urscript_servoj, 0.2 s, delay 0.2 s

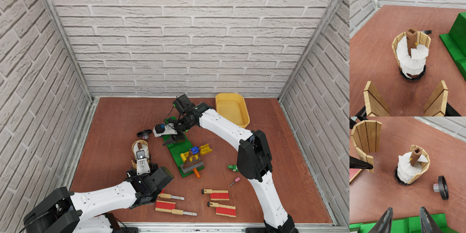R joints 39 133 121 -52 -38 -68, 358 117 144, -13 70 -70, 92 36 18, 40. L joints -53 69 28 -23 -54 -54, 246 206 105, 80 29 -53, 29 -95 -8, 71. Camera -131 70 901, 63 0 -77, 0 -100 0
servoj([0.6812, 2.3191, 2.1097, -0.9070, -0.6703, -1.1846]) # right
rq_move(145) # right
servoj([-0.9215, 1.2101, 0.4865, -0.3931, -0.9451, -0.9368]) # left
rq_move(61) # left

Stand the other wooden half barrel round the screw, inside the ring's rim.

servoj([0.6692, 2.3506, 2.1092, -0.8962, -0.7375, -1.2086]) # right
rq_move(141) # right
servoj([-0.9645, 1.4553, 0.5538, -0.3177, -1.1853, -1.2117]) # left
rq_move(173) # left
